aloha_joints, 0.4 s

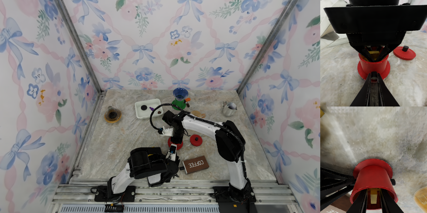R joints 45 121 93 -62 1 -30, 283 -22 40, 1 -1 -100, 97 -26 1, 25. L joints -73 122 28 76 -54 -15, 232 -3 28, 93 -30 -22, -31 -95 0, 13. Camera -120 83 879, 63 0 -78, 0 -100 1
[-1.278, 2.136, 0.483, 1.323, -0.941, -0.261, 0.14, 0.793, 2.108, 1.628, -1.078, 0.024, -0.516, 0.27]

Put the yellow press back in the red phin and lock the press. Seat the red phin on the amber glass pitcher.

[-1.277, 2.136, 0.482, 1.322, -0.943, -0.265, 0.00, 0.784, 2.052, 1.736, -1.223, 0.005, -0.523, 0.28]
